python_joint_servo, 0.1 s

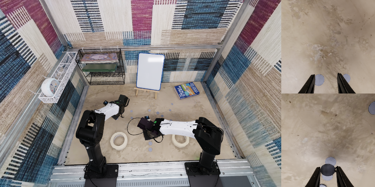R joints 61 104 68 -40 8 45, 205 4 46, 22 12 -97, 25 -97 -6, 24. L joints -19 106 65 -33 -28 -71, 385 259 52, 38 37 -85, 81 -58 11, 39. Camera -120 55 908, 63 0 -78, -3 -100 -2
right.servo_j([1.056, 1.823, 1.178, -0.706, 0.147, 0.790])
right.gripper.move(0.024)
left.servo_j([-0.329, 1.847, 1.142, -0.573, -0.496, -1.242])
left.gripper.move(0.039)

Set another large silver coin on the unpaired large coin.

right.servo_j([1.053, 1.831, 1.180, -0.702, 0.144, 0.787])
right.gripper.move(0.013)
left.servo_j([-0.329, 1.852, 1.139, -0.576, -0.493, -1.243])
left.gripper.move(0.040)
